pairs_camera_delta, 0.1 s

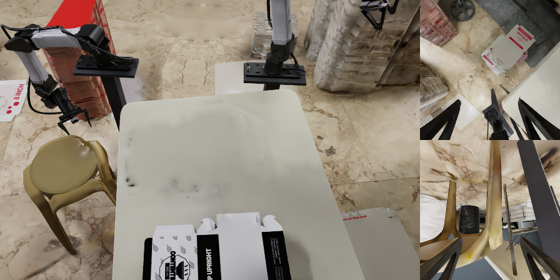R -583 -46 1525, 46 87 17, 82 -49 30, 92. L 476 -332 924, 38 77 52, -61 63 -48, 92. Camera 1597, 1 -60 -80

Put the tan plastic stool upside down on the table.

R: position x=+0 y=+10 z=+6 rotation rx=-0.9 ry=+2.3 rz=+2.5
